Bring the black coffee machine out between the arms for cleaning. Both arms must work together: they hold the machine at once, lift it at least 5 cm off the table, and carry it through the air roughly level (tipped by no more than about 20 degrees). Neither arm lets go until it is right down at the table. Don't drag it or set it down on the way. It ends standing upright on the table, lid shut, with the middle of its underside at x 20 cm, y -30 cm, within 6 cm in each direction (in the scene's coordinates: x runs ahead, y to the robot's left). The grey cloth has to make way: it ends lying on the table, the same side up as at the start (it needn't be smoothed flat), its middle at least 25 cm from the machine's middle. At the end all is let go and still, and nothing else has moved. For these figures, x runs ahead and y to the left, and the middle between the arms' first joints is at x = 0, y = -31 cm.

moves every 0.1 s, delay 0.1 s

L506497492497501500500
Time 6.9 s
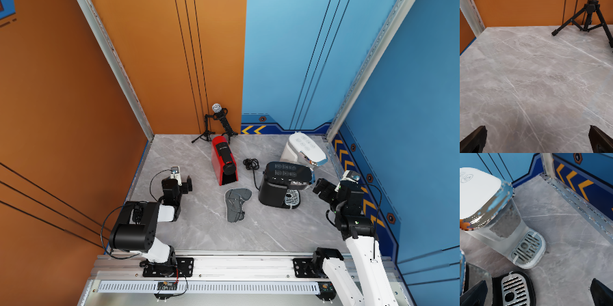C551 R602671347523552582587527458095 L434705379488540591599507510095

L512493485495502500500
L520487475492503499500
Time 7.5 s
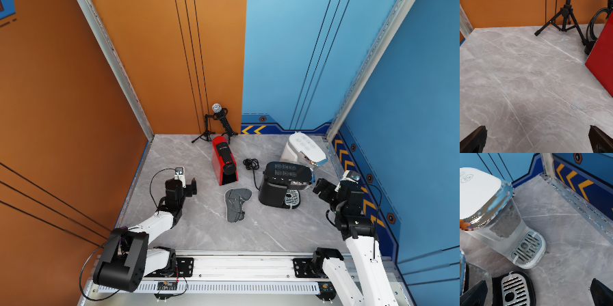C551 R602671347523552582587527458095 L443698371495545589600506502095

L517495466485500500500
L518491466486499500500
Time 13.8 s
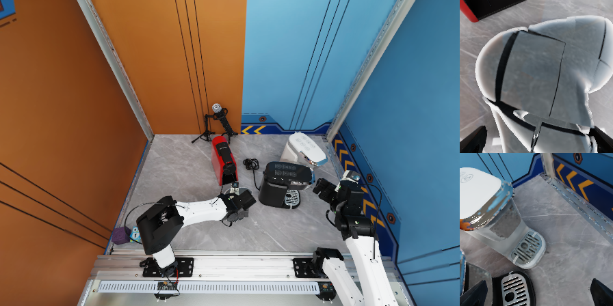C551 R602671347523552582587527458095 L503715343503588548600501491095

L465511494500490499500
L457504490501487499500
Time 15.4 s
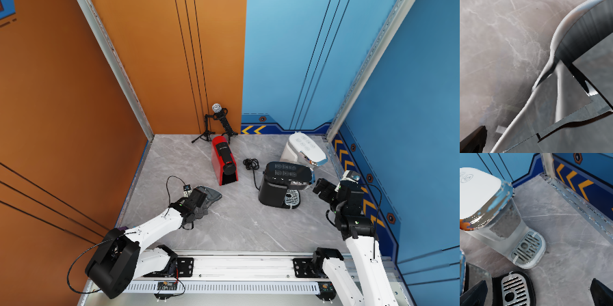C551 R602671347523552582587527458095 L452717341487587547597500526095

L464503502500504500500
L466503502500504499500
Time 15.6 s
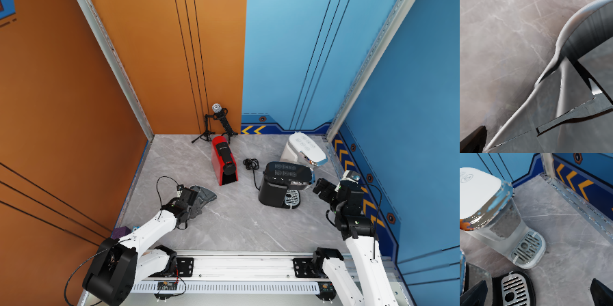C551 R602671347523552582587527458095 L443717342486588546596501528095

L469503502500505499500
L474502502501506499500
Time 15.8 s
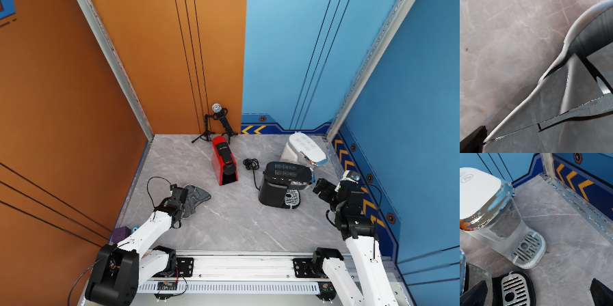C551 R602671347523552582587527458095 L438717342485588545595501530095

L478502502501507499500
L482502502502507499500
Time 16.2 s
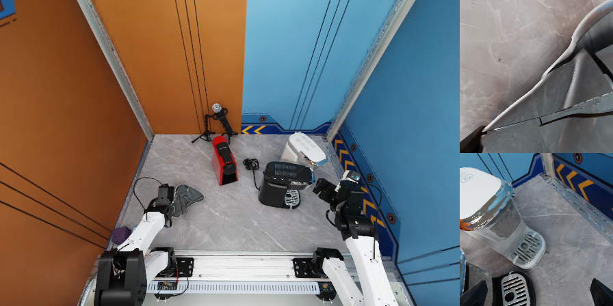C551 R602671347523552582587527458095 L428717343486589544595501530095

L494502503503505499500
L493502502502504499500
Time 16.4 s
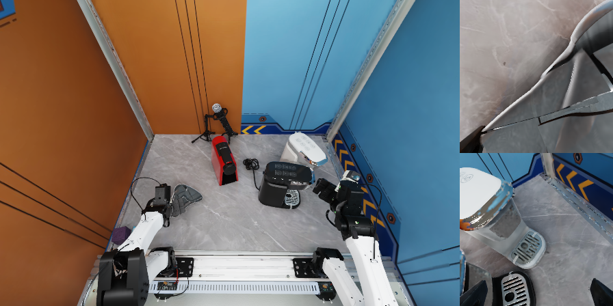C551 R602671347523552582587527458095 L427717343486588545596500529095

L493502502502503499500
L494503502502503500500
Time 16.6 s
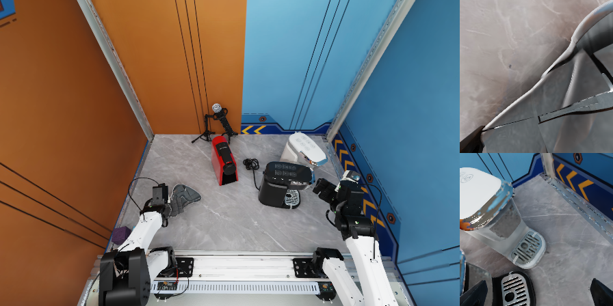C551 R602671347523552582587527458095 L425717343487588545596500528095

L494502503502503500500
L494501504503503500500
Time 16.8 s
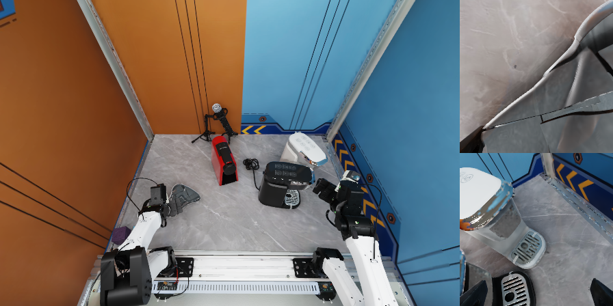C551 R602671347523552582587527458095 L424717343486588544596501528095

L496501503503502499500
L498500504503503499500
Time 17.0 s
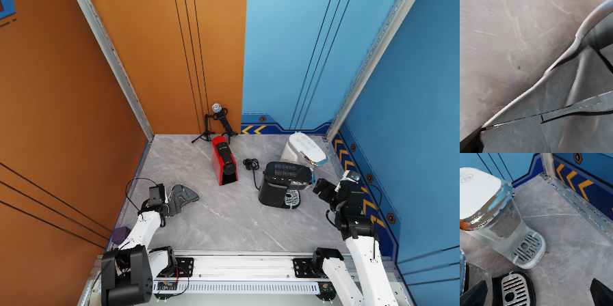C551 R602671347523552582587527458095 L423718343486589544596501528095

L501500504503503499500
L501500503503502499500
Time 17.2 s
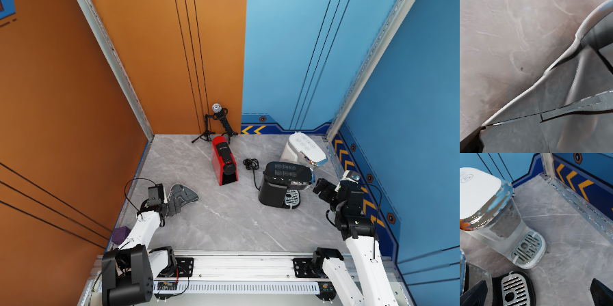C551 R602671347523552582587527458095 L422718343486589544596501528095

L501500503503502499500
L501500503503502499500
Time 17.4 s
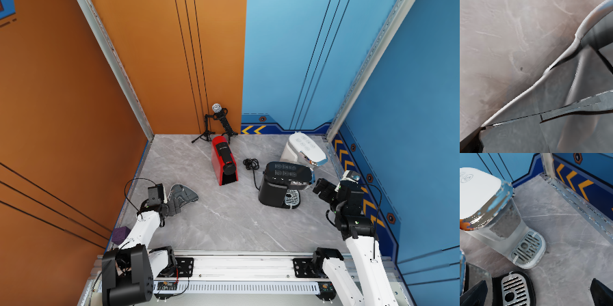C551 R602671347523552582587527458095 L422718343487589544596500528095

L501500503503502500500
L501500503503502500500
L501500503503502500500
L501500503503502499500
L501500503503502499500
L501500503503502499500
L501500503503501500500
R501500500501499502500 L502490497503501500500
R501500501501499505500 L504480492503501500500
R501500501502498507500 L505468485503501499500
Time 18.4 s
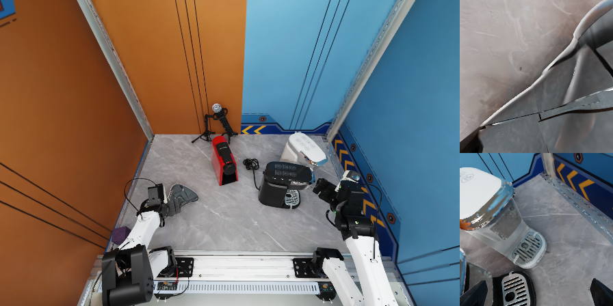C551 R603671347523553582587527459095 L423717342487588545596500527095

R500500501503497509500 L507460481
R498500502503496509500 L508464480
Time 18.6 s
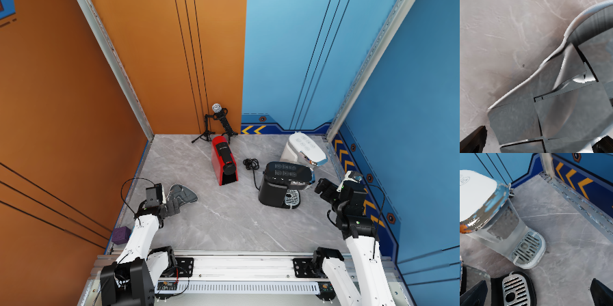C551 R604671347521553582585531458095 L423709341486586548596500527095

R497500502503495510500 L517470480500501496500
R496501503504495511500 L526475480500501493500
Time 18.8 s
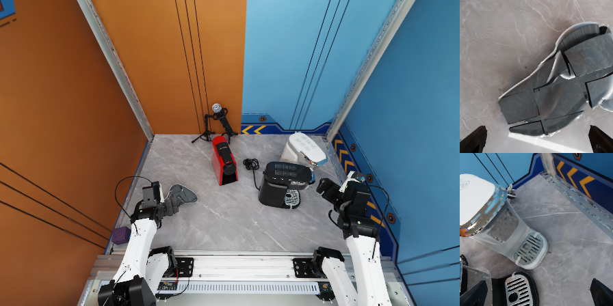C551 R604671347519552583584534459095 L424704339486585550596499527095

R496502503504495511500 L530476483501500492500
R495503503503494512500 L533478489504498490500
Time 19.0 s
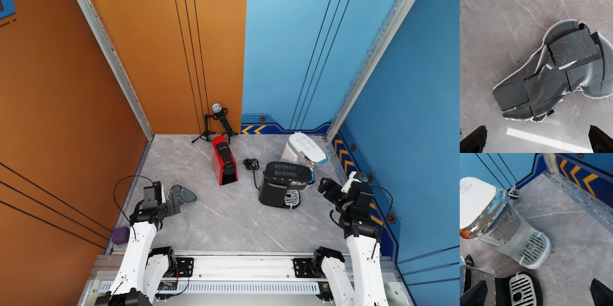C551 R605671347516552584583539460095 L429700337490586551597497524095

R495503502503494512500 L536481494506496489500
R495503502503494513500 L538484498507495488500
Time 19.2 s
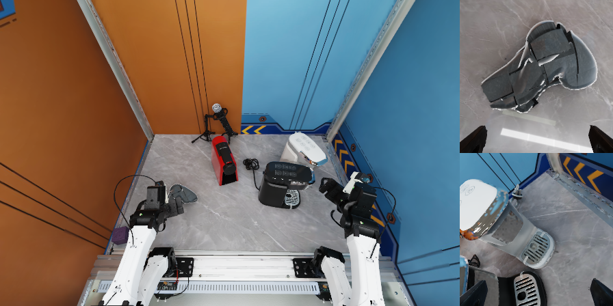C551 R605671347512551585582544462095 L435696335495585553597492522095

R494503502503495510500 L527487500506494490500
R493504502502495511500 L526484503508492489500
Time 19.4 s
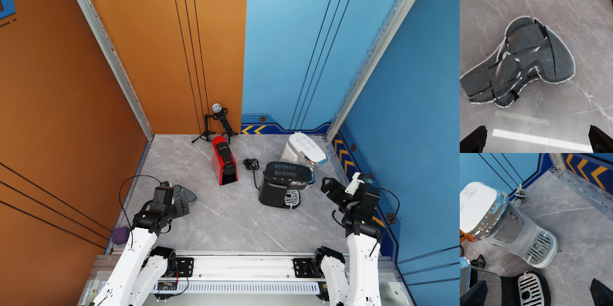C551 R606671347508550586580549464095 L442694335500584554597487520095

R493504502502495511500 L529481505510492488500
R496503502503495512500 L536478506512494487500
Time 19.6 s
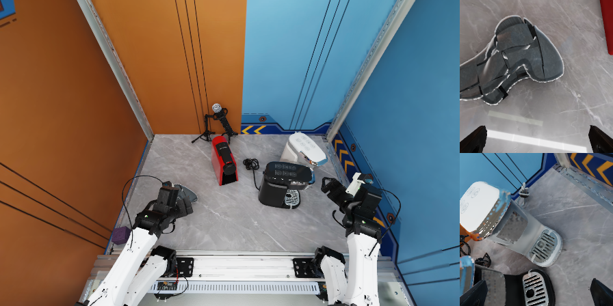C551 R605671347504549587578553466095 L448692334504583556596481522095

R495503502502496510500 L527479508511493489500
R494503501503495511500 L526478511512492488500
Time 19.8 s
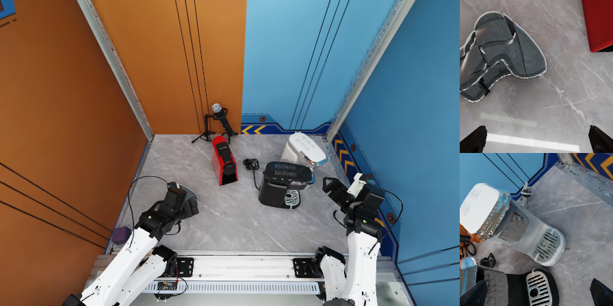C551 R606671348501548588575557467095 L454690334508580559595476520095

R493503501503495511500 L530476513513492487500
R495503500503495512500 L538473513514493485500
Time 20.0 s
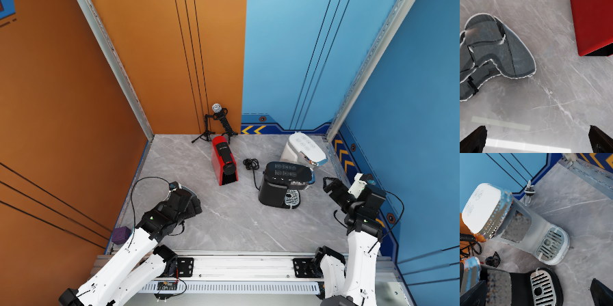C551 R605671348498547588573561470095 L458688334511577562593471521095

R495503501502496510500 L530477512512493487500
R494502501503495511500 L530477513512492486500
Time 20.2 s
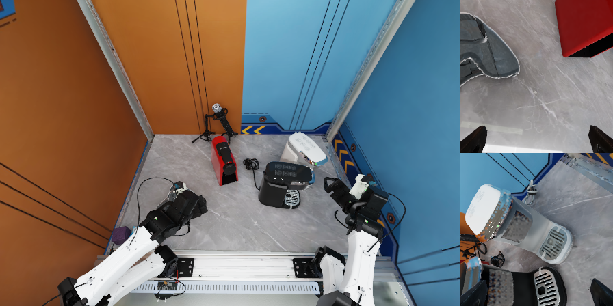C551 R605671348495546589571564471095 L463686334514575565592466519095

R493502501503495511500 L532476512512492485500
R494503500503495512500 L540474511513493484500
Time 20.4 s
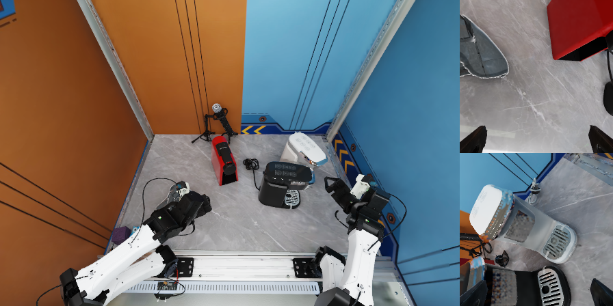C551 R605671348492544589569567473095 L468684335516572567590462520095

R493503500502496510500 L532476511512494485500
R493502500503496511500 L532477510512493484500
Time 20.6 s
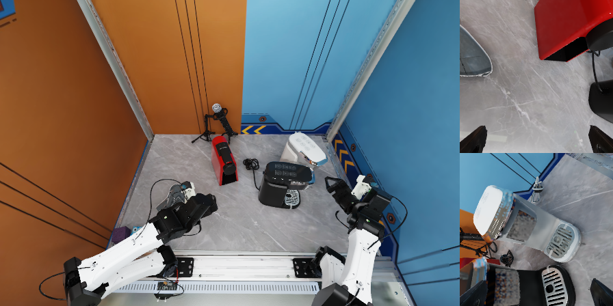C551 R605672348488543590565572474095 L476682335520568570588456518095

R493502500503496511500 L535478509512492483500
R495502499503496512500 L542476507512493481500
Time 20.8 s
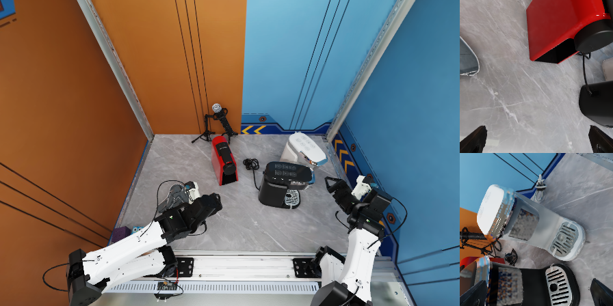C551 R605672348486541590562575476095 L481681336522564573585450519095

R495502499502496510500 L534478508510494483500
R494502499503495511500 L533478508510493482500
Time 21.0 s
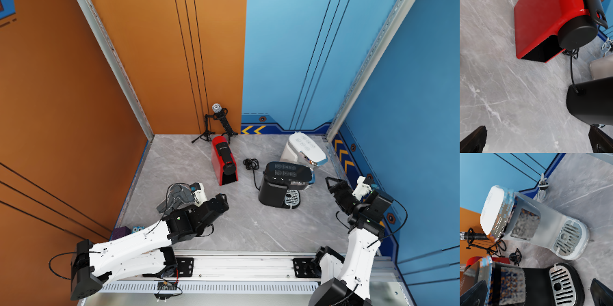C551 R605672348484539590559577477095 L486680335524562575583446518095

R493501499503495512500 L536477506511492480500
R493502499503495513500 L545478503511493479500
